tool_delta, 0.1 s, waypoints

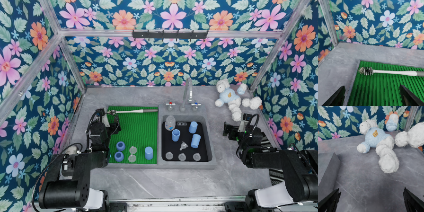R 404 751 492, 7 37 92, 99 6 -10, 96. L -239 708 501, -6 24 97, 99 -9 8, 81. Camera 856, 1 77 63, 100 -1 0

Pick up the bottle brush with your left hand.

L506507509513490475491
